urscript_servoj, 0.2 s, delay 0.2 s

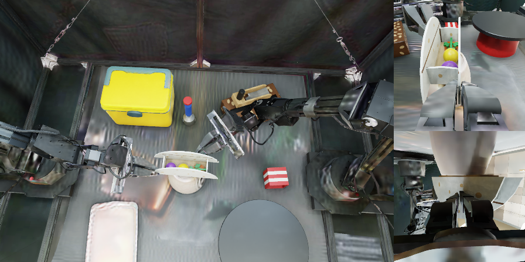R joints -30 13 36 -78 -66 39, 35 -15 150, -58 79 -21, -81 -59 0, 0. L joints -5 -15 67 -7 -28 3, -23 103 135, -4 -91 -41, -100 3 3, 3. Camera -189 -24 871, 37 2 -93, 6 -100 0
servoj([-0.5182, 0.2303, 0.6302, -1.3662, -1.1520, 0.6728]) # right
rq_move(255) # right
servoj([-0.0811, -0.2632, 1.1613, -0.1190, -0.4883, 0.0573]) # left
rq_move(244) # left

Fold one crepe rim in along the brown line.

servoj([-0.4511, 0.0961, 0.7205, -1.2096, -0.8909, 0.5597]) # right
servoj([-0.0768, -0.2633, 1.1608, -0.1204, -0.4894, 0.0543]) # left
rq_move(255) # left
